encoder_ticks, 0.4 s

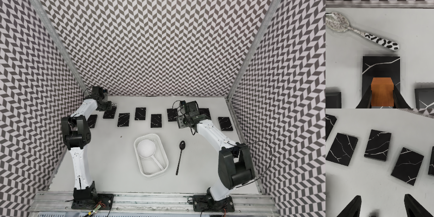R joints 18 93 70 -28 0 0, 416 -172 144, 58 18 -80, 31 -95 1, 63. L joints 6 133 113 -38 2 4, 574 356 60, 51 1 -86, 2 -100 0, 28. Camera -104 -59 890, 63 2 -78, 2 -100 -1
2253,3112,2843,1726,2053,2044,63,2112,3567,3329,1614,2071,2089,28

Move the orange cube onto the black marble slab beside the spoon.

2253,3112,2843,1726,2053,2044,64,2112,3592,3317,1623,2069,2089,0
